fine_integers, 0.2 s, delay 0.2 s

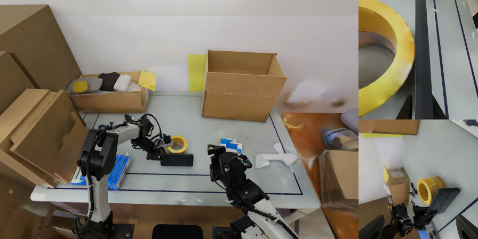R 260 -156 184, 84 27 -48, -45 -15 -88, 93. L 327 51 45, -19 -70 -68, -97 0 26, 20. Camera -128 -42 850, 66 3 -75, 3 -100 -1
26026,-15620,18445,-17508,12680,-7579,9275,32745,5114,4456,17638,-15870,4656,2018

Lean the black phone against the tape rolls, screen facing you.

26026,-15619,18446,-17524,12662,-7592,9400,32774,5147,4863,17704,-15918,4600,3578
